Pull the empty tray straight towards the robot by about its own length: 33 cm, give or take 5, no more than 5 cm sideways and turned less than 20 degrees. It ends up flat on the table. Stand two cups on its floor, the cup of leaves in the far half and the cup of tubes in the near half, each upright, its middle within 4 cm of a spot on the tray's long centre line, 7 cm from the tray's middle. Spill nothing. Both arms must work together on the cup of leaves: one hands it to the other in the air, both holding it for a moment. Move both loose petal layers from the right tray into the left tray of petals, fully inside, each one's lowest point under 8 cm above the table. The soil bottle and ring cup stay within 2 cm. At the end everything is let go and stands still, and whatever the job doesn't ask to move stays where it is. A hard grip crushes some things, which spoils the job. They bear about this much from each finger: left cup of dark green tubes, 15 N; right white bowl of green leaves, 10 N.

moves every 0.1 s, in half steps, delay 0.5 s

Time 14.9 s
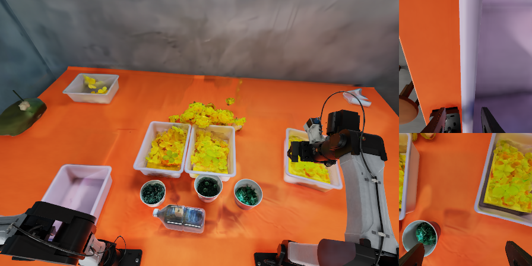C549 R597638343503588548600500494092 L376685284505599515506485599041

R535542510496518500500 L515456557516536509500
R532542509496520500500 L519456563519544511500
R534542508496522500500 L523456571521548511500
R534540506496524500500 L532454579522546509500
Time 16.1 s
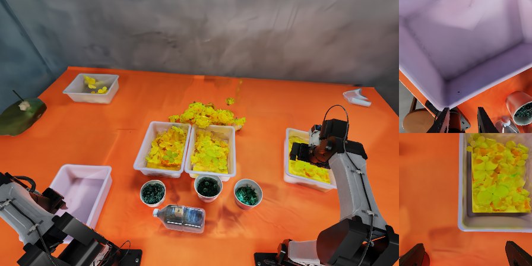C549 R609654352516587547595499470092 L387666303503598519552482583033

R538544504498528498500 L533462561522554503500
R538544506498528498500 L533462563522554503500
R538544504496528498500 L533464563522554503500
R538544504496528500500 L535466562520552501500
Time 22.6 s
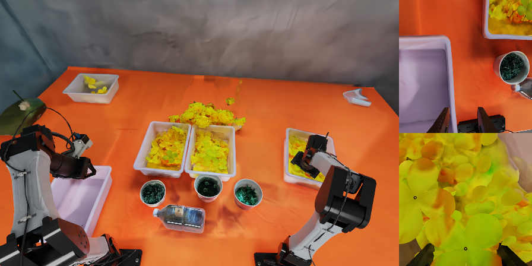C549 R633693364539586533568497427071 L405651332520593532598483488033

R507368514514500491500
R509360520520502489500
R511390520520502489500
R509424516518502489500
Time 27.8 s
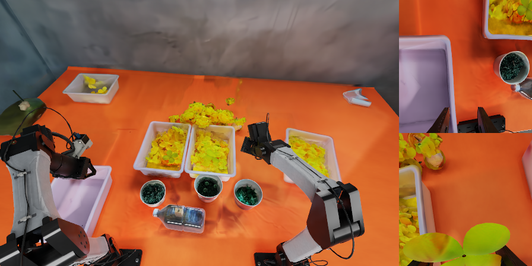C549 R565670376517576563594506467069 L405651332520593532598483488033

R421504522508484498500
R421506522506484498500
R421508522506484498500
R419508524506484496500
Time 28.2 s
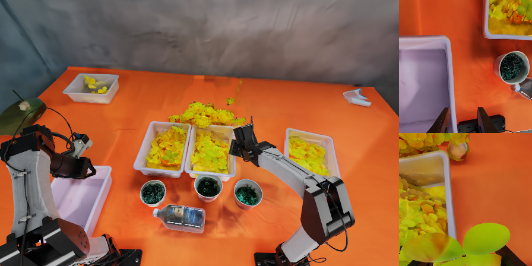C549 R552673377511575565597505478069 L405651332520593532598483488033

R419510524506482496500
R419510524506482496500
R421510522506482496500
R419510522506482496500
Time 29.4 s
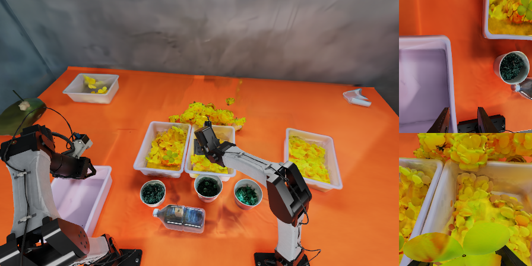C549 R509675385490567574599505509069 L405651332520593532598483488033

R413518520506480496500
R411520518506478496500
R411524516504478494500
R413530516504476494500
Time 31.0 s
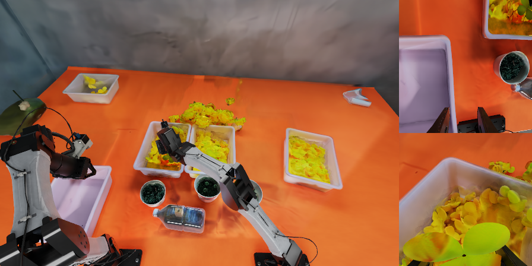C549 R462685397468557576592498540069 L405651332520593532598483488033

R494544508496496498500
R496546508496496498500
R496544508
R498536508
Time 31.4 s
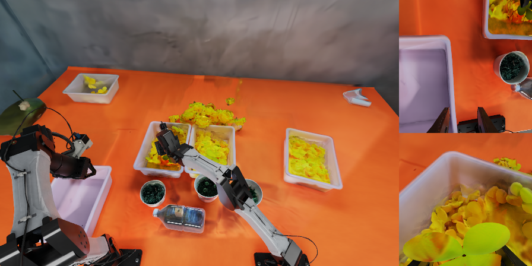C549 R460689399468557576592498540069 L405651332520593532598483488033

R500530508
R500524508
R500522506
R500524508
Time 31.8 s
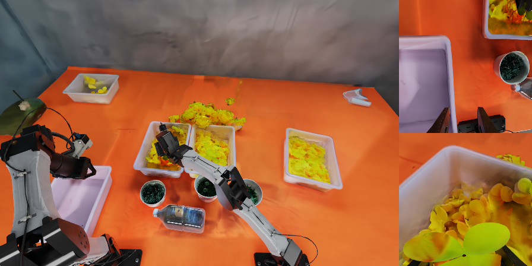C549 R460692399468557575591498540069 L405651332520593532598483488033

R502526506
R502524506
R502516502
R500508502
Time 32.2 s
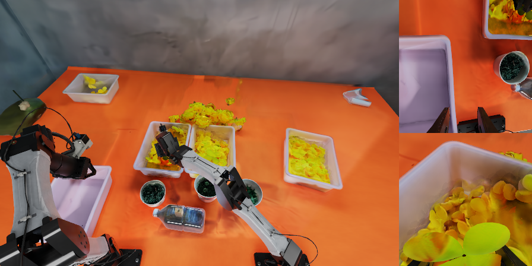C549 R459693399468558575591498541069 L405651332520593532598483488033

hold
R502496504
R504498504
R504498502
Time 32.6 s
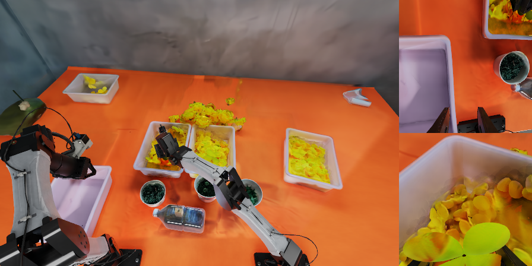C549 R459696399467558574591498542069 L405651332520593532598483488033

R504498502
R504500502
R504500502
hold
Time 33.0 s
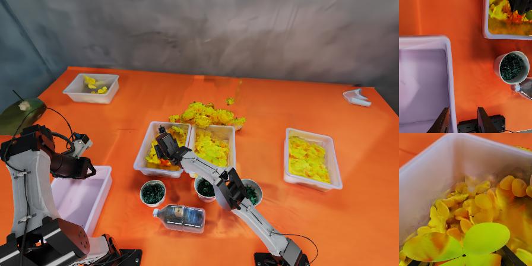C549 R458696399466558574590499543069 L405651332520593532598483488033

R504500502
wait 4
R500500500500500498519
R500500500500500498519
R500500500500500498511
hold
hold
hold
R504474492
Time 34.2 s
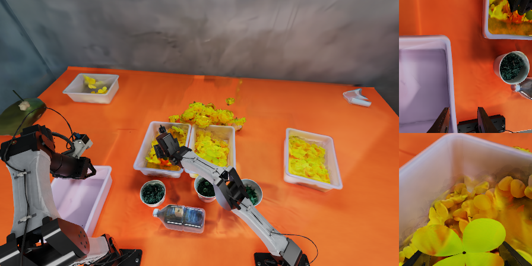C549 R459696399466558574590498543082 L405651332520593532598483488033

R509454482
R515428471
R516394461
R524372459506502506500
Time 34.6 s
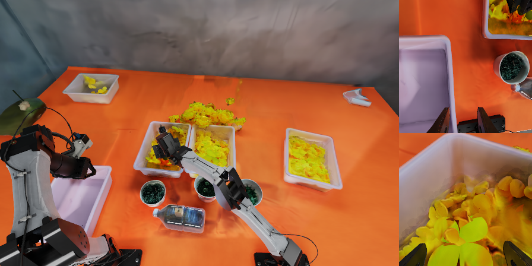C549 R459696399466559574590498543087 L405651332520593532598483488033

R530364461508502508500
R546382464504506508500
R563404469502508506500
R577432474498512506500
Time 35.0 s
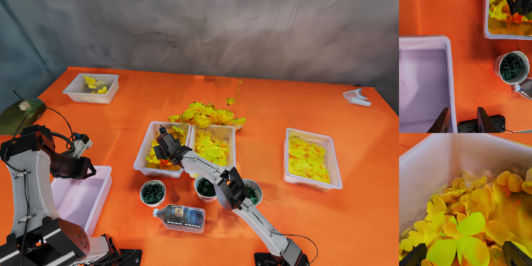C549 R461696397468562572590496543087 L405651332520593532598483488033

R585448482498514506500
R596456492496516508500
R600456493498516508500
R596454490498514508500
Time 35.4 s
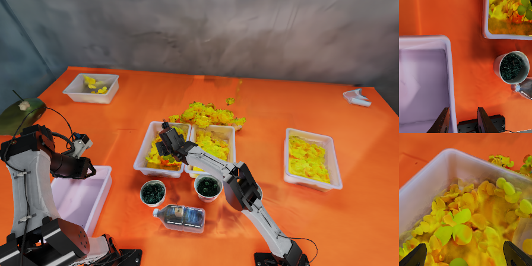C549 R467682393469562572591496542087 L405651332520593532598483488033

R589454486498512510500
R585454484496510510500
R585458482496510510500
R587462482496510510500
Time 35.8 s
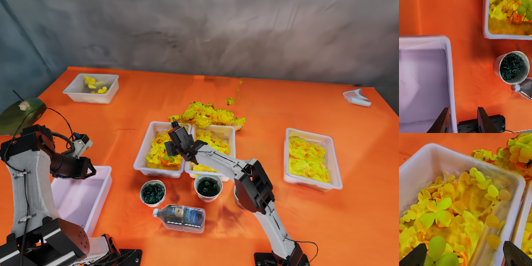C549 R480680390474564572593496537087 L405651332520593532598483488033

R587466480496510508500
R585466480496510508500
R585466480496510508500
R585468480496510508500
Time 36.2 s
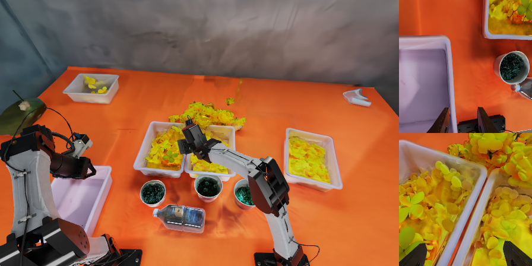C549 R495678390479566572595496531087 L405651332520593532598483488033

R587472478496510508500
R587476476496508506500
R587478476494508506500
R585478476494508504500
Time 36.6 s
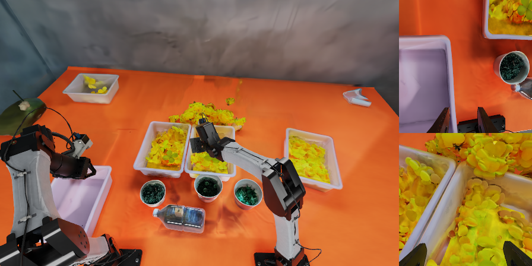C549 R510676390484568571597497524087 L405651332520593532598483488033

R583478476496506504500
R581478474496506504500
R583480474494506504500
R583482474494506504500
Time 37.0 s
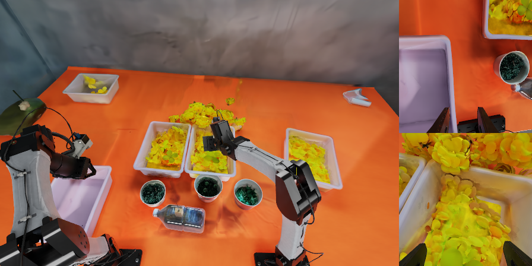C549 R524674389488570570599499517087 L405651332520593532598483488033

R581484474496506504500
R579484472496506502500
R579486472494506502500
R579486474494506502500
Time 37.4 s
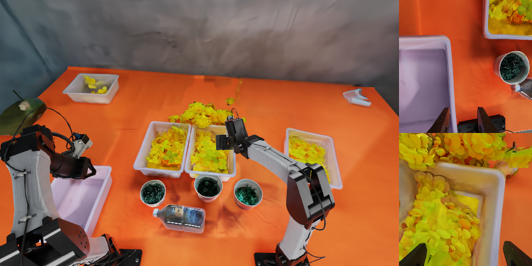C549 R539673389493573568599500510087 L405651332520593532598483488033

R579486476494506502500
R577486474496506502500
R575484476496508504500
R573482477498506504500
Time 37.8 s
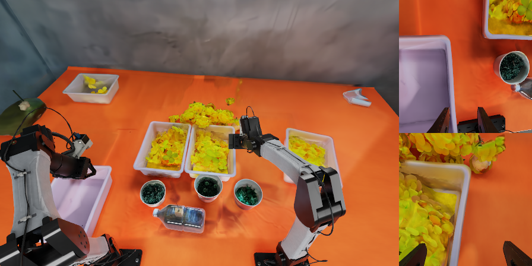C549 R554672388498576565600501503087 L405651332520593532598483488033

R575480478500504504500
R573478481502502502500
R573478481502500502500
R571478483502498502500
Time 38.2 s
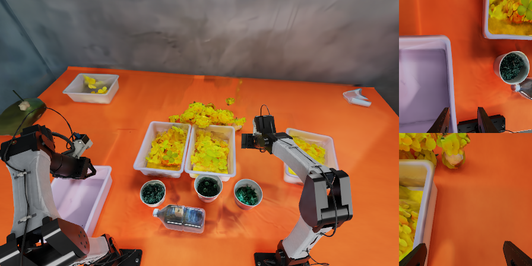C549 R570673386503579561600500495087 L405651332520593532598483488033

R571476485502498502500
R570476489502500502500
R568474493504500502500
R570482497502500502500
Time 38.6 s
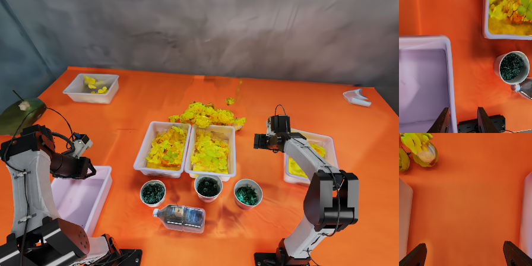C549 R585674385507581558599500489087 L405651332520593532598483488033

R570494495498502502500
R572504497496502502500
R570508497496502502500
R572506497496502502500
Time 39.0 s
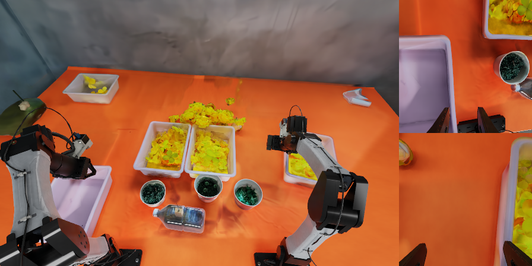C549 R600673382509583555599499485087 L405651332520593532598483488033

R568502497498502502500
R542500500
R534502500500500502500
R528504501498500504500
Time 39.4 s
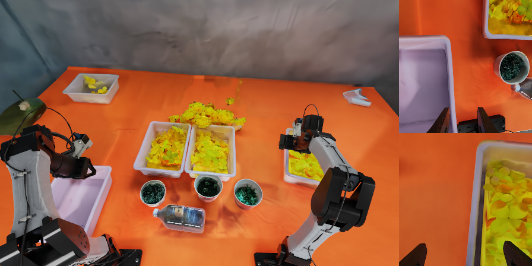C549 R614673381512584553598499480087 L405651332520593532598483488033

R532506501498502504500
R530506499498502502500
R518510501
R508510502
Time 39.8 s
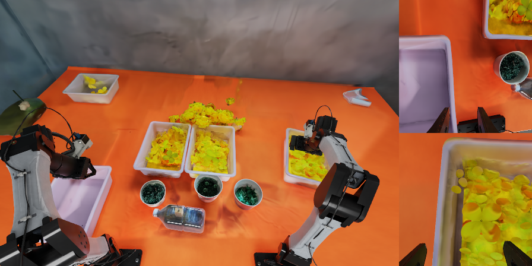C549 R626675380515585550597498476087 L405651332520593532598483488033

R506512502
R506512504
R504516502
R502520500
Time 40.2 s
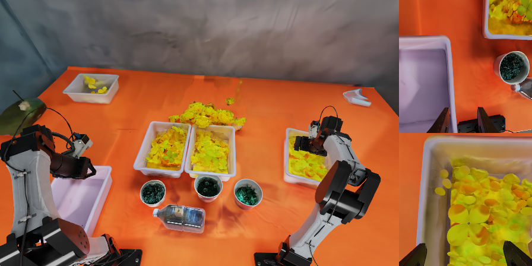C549 R632676380516587548596497473087 L405651332520593532598483488033

R498520498
R496518496
R492518494500498506500
R490518494498498506500
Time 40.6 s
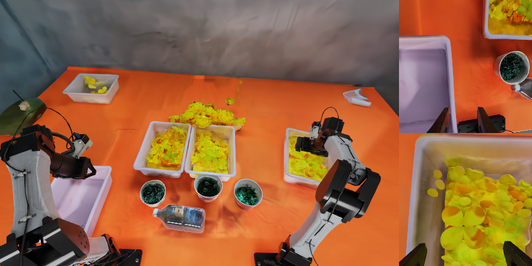C549 R634678380516586548596497473087 L405651332520593532598483488033

R488518493498498506500
R488518493498498506500
R490516492498498506500
R494508496
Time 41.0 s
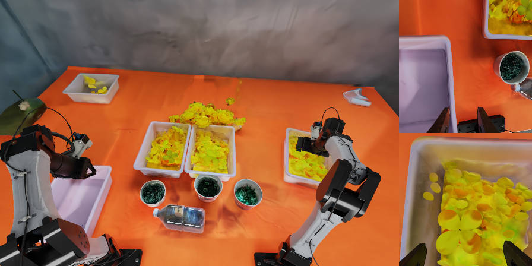C549 R636678381517586549596496473087 L405651332520593532598483488033

R498502498
hold
hold
hold
